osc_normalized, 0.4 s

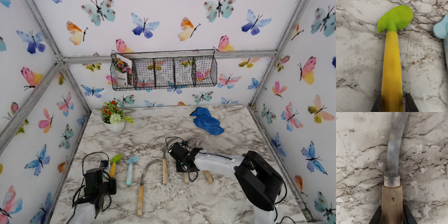R 316 -52 15, 37 -2 -93, -2 -100 1, 23. L 256 325 25, 62 2 -78, 2 -100 -1, 25. Camera -51 46 831, 68 -2 -73, -5 -100 -1

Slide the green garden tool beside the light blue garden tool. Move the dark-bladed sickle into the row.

[-0.001, -0.003, -0.001, 0.000, 0.000, 0.000, 0.56, -0.033, 0.001, -0.009, 0.002, -0.014, 0.002, 0.50]
